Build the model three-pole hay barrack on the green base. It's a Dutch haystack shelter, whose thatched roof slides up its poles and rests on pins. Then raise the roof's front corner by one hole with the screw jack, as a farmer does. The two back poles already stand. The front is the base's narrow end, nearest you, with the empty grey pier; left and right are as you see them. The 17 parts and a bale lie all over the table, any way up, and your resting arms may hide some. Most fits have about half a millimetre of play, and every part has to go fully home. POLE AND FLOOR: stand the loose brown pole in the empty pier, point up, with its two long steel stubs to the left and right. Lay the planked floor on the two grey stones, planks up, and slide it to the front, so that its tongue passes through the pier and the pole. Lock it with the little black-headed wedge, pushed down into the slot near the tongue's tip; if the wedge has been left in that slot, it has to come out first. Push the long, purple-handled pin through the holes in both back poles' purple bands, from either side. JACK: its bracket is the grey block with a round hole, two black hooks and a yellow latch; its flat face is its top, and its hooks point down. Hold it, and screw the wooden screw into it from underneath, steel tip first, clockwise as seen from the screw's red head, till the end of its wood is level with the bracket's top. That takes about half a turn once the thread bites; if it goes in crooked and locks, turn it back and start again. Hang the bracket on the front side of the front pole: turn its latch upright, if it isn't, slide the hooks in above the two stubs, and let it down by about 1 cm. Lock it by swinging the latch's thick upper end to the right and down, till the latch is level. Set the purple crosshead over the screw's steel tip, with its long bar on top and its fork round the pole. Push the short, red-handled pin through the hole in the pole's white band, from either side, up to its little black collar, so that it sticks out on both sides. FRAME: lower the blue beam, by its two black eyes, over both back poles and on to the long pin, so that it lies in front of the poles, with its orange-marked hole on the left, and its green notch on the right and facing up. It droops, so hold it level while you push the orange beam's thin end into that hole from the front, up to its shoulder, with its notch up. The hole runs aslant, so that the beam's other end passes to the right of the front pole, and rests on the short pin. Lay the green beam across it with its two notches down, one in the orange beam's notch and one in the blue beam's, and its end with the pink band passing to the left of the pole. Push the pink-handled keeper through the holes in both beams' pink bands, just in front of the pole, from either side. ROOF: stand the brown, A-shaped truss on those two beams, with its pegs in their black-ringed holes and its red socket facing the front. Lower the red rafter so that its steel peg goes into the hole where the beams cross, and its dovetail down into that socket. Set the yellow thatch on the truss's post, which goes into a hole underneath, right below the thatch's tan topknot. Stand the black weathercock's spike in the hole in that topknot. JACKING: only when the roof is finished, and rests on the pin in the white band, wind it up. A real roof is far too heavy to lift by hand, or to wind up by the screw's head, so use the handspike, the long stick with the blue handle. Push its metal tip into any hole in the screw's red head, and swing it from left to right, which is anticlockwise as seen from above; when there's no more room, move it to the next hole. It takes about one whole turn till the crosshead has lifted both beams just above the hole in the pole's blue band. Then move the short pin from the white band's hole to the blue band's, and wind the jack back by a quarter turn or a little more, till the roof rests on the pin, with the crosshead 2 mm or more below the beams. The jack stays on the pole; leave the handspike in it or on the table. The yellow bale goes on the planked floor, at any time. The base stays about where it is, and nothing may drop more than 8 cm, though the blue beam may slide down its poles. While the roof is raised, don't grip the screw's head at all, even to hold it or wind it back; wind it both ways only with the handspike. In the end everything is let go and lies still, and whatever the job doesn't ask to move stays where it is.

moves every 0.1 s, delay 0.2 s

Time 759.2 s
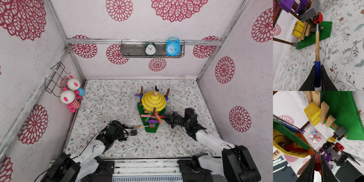C552 R546691349417536543493570429014 L495709334563560550513555418015

L502499499500501500490
L503499500
L505499502
L507498503500502500490
L508496505
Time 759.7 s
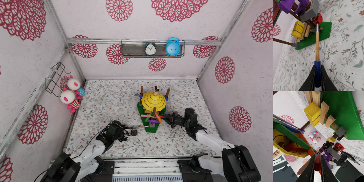C552 R546691349417536543493570429014 L496710333563560549513554417015

L508492507501501500490
L510489509
L511489509502501499490
L510490510502501499490
L508489509
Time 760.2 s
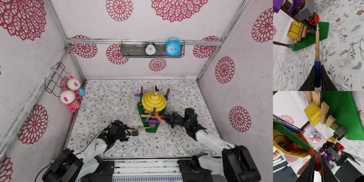C552 R546691349417536543493570429014 L498712333564562546510552415015

L506489508
L505489507503500499490
L504489507503500499490
L504489507503500499490
L504489507503500499490
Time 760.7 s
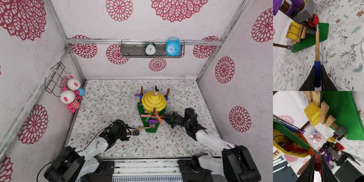C552 R546691349417536543493570429014 L499712333564563545509552415015

L504490507503500499490
L503491507503500499490
L502492506503500499490
L502493505503500498490
L502494504503500498490
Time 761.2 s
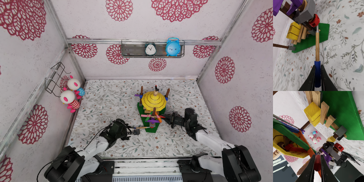C552 R546691349417536543493570429014 L500711334563563544508552415015

L502494504502500498490
L502494503502500498490
L502494503502500498490
L503494503
L503494503
L502494503
L502495502
L502495502
L502495502
L502496502
L502496502
L502496502
L502496502
L502496502
L502496502
L502496502
L502496501
L502496501
L502497501
L501497501
L501497501
L501497501
L501497501
L501497501
L501497501
L501498501
L501498501
L501498501
L501498501
L498499500
L496499499501499499490
L493500497
L490500496502497499490
L487501495502497498490
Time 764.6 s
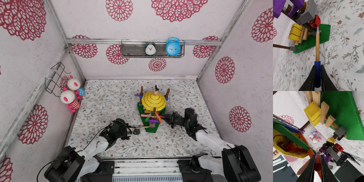C552 R546691349417536543493570429014 L500710334564562545508553416015

L485502495502496498490
L484504495501496499490
L485505495501496499490
L487505495501497499490
R501500501 L489506496
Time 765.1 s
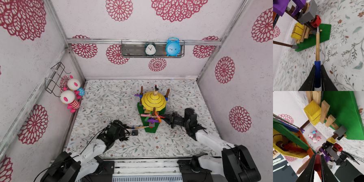C552 R545690349417535542493570429014 L497709333564560548511555417015

R501500501 L492506497
L496506497
R501500501 L497506497
L498506498
L499506498498500501490
L500506499
L501506499
L501506499
L501506499
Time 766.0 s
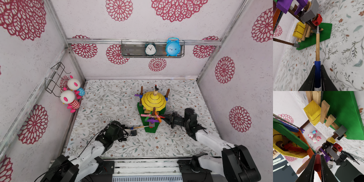C552 R545690349417535542493570429014 L495708333564559550513556418015

L500505499
L500505500
L499506500
L500505500
L499505499
L499505498
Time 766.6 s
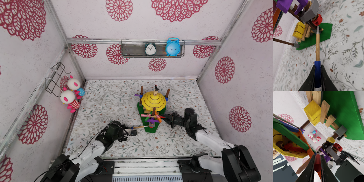C552 R545690349417535543493570429014 L496709333564558550513556418015

L498504498
L498504499
L498504499
L498504499
L498504499
L498504499
L496504498
L493505497500499501490
L492503495501499500490
L491501493502499500490
L491499493503499499490
L493498493503500498490
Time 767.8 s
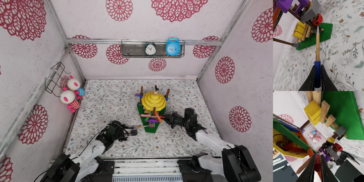C552 R545690349417535543493570429014 L496709333564558550514556418015

R501499502 L492515488497501503490
L494518488495501504490
L495518489495502504490
L495518490495502504490
L495518491495502504490
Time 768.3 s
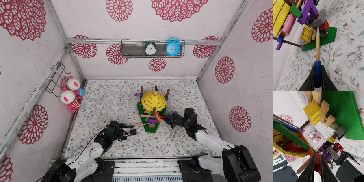C552 R545690349417535543493570429014 L496703335566552555517561422015

L497518490494502504490
L497518490494502504490
L496518490494502504490
L495517490494502504490
L495517490494502504490
L496517490494502504490
L496517489494502504490
L496517489494502504490
L496517490495502504490
L496516491495501504490
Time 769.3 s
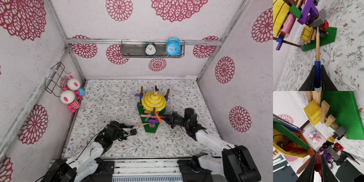C552 R545690349417535543493570429014 L496703335566552555517560422015

L495515493496501504490
L495514494496500504490
L494513495497499504490
L495511497498499504490
L495507499499498503490
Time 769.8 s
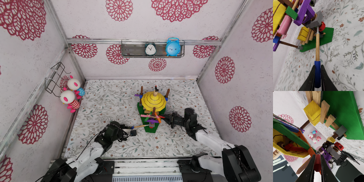C552 R545690349417536543493570429014 L496705333567553552515558420015

L496504501
L497503501
L498501502
hold
hold
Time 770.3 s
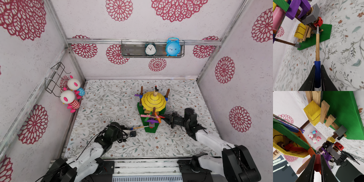C552 R545690349417536543493570429014 L495708332565556551514557419015

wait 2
L501498500
L501498500
L501498500
L501498500
L501498500
L502498501
L502498501
L503497502
L503497503500501499490
L504497503
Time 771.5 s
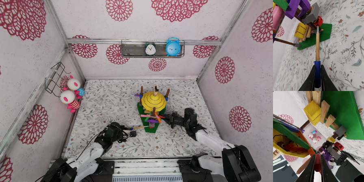C552 R545690349417536543493570429014 L495708332564557552514558419015

L504496504
L506493504
L506492505501501499490
L507491505
L507491506
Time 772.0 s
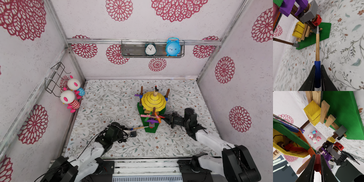C552 R545690349417536543493570429014 L495709332564558551513556419015

L506491505
L504493505
L504492505
L504491505
L504491505
